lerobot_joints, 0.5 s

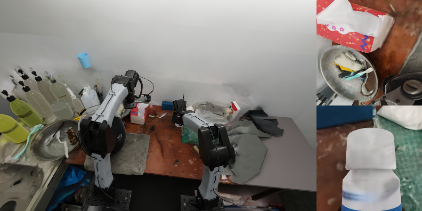R joints 19 110 76 -24 16 25, 463 -122 87, 58 -10 -81, -18 -98 -1, 48. L joints -9 110 117 -77 -8 68, 426 186 231, 34 9 -94, -91 -22 -35, 22. Camera -119 0 837, 68 3 -73, 8 -100 3
{"right_j1.pos": 19.2, "right_j2.pos": 110.1, "right_j3.pos": 76.2, "right_j4.pos": -23.7, "right_j5.pos": 16.1, "right_j6.pos": 24.7, "right_grip.pos": 52, "left_j1.pos": -9.0, "left_j2.pos": 110.4, "left_j3.pos": 116.6, "left_j4.pos": -77.3, "left_j5.pos": -8.4, "left_j6.pos": 68.4, "left_grip.pos": 24}

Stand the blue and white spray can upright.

{"right_j1.pos": 13.5, "right_j2.pos": 111.1, "right_j3.pos": 63.6, "right_j4.pos": -11.8, "right_j5.pos": 15.9, "right_j6.pos": 23.7, "right_grip.pos": 4, "left_j1.pos": -13.8, "left_j2.pos": 121.1, "left_j3.pos": 119.9, "left_j4.pos": -71.6, "left_j5.pos": -4.7, "left_j6.pos": 69.7, "left_grip.pos": 26}
